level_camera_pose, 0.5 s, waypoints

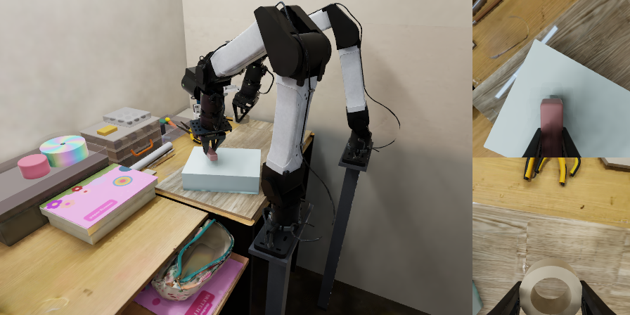R 18 389 1013, -26 96 8, 33 1 94, 59. L -76 396 768, -10 97 23, 92 0 40, 21. Camera 489, 0 48 88, 100 0 0
R505597503474596508533501594059 L481599442490597523592500540021

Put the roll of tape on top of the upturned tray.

R514592484472596509532500595018 L481596442489596527592500539000
